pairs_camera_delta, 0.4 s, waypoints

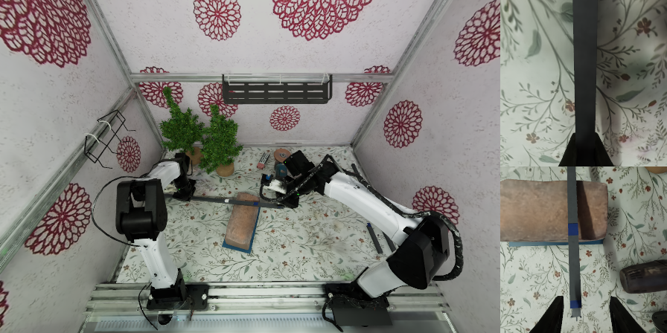R 108 122 702, -42 44 79, 27 -78 57, 47. L -283 147 853, -4 61 79, 21 -77 61, 14. Camera 795, 0 -63 -77

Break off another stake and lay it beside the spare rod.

R: position x=-27 y=+35 z=+34 rotation rx=-2.4 ry=-2.9 rz=-0.7 grip=-1 | L: position x=+0 y=+0 z=+0 grip=-14
